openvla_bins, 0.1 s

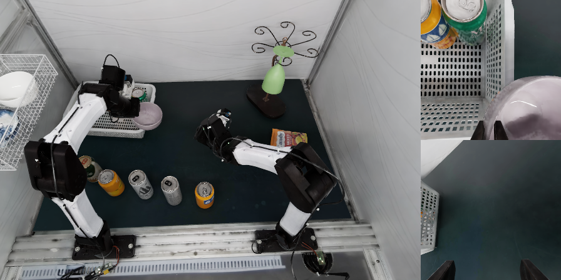R -20 -28 941, -33 -28 90, 80 42 42, 57. L -288 -106 920, 10 10 99, 99 2 -10, 6. Camera 892, 0 -54 -84

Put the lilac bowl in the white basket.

120 128 126 125 125 132 161 119 126 131 128 129 128 0
